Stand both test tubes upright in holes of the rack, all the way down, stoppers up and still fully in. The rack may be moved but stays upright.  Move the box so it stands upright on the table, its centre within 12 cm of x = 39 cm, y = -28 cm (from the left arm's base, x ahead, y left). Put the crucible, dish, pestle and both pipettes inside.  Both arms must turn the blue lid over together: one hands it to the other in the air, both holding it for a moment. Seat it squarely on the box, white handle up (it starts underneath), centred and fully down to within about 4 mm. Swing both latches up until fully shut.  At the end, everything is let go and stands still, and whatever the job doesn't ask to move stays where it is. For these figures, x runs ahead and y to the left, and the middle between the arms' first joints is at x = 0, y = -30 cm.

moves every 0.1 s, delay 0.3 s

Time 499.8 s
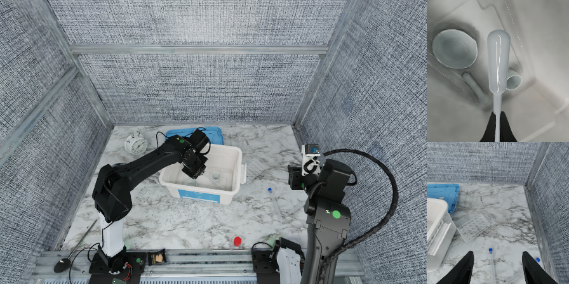C550 R573644344504551586600495498054 L490691364525596514561473575006

L513528513502496500495
L511526511503497499495
L510522509504498498495
L511515509504499497495
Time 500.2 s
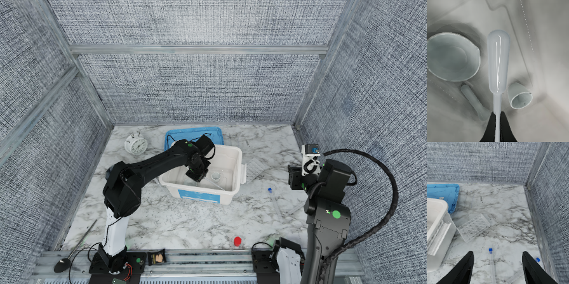C550 R573644344504551586600495498054 L491699365520597512558478578006

L512512510504500496495
L511510510504500496495
L510509509503500497495
L509508508503500497495
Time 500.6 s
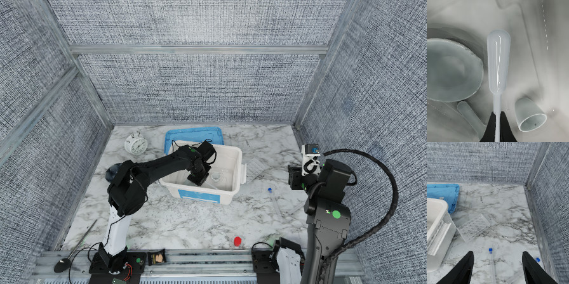C550 R573644344504551586600495498054 L491709366517598512557480580006

L509507508503500497495
L508505507503500497495
L509504508503500497495
L509505508503500498495
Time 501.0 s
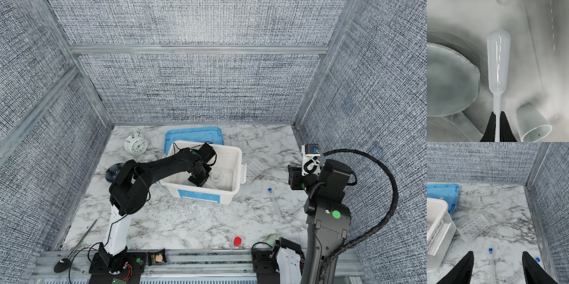C550 R573644344504551586600495498054 L492713366518598513557479580006

L508505507502500498495
L508503506
L507501506
L508499506502500498514
